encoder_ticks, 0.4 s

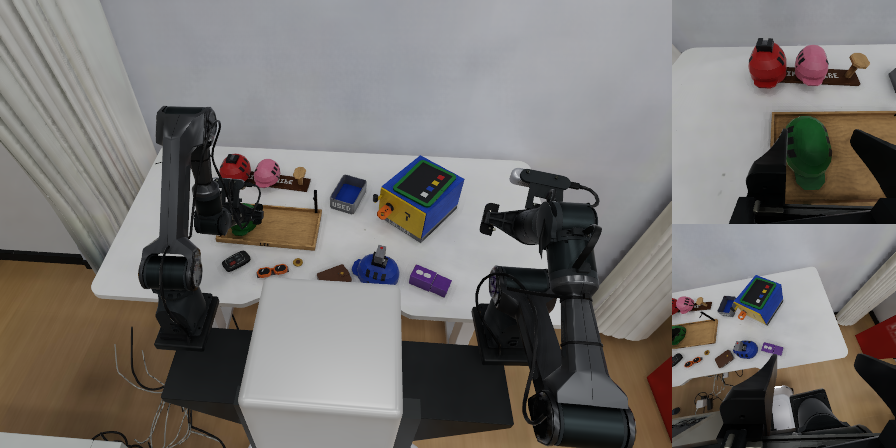R joints -4 12 -26 0 68 10, 106 -314 337, 63 -4 -77, -18 -98 -10, 100. L joints 2 141 -35 5 -63 0, 390 282 63, 78 -10 -62, -10 -99 3, 84. Camera -478 -11 983, 67 3 -74, 5 -100 0
1997,2185,1755,2044,2824,2158,100,2065,3649,1652,2106,1329,2049,84

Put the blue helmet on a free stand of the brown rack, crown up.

2008,2315,1757,2102,2782,2212,100,2066,3546,1712,2253,1368,2011,84
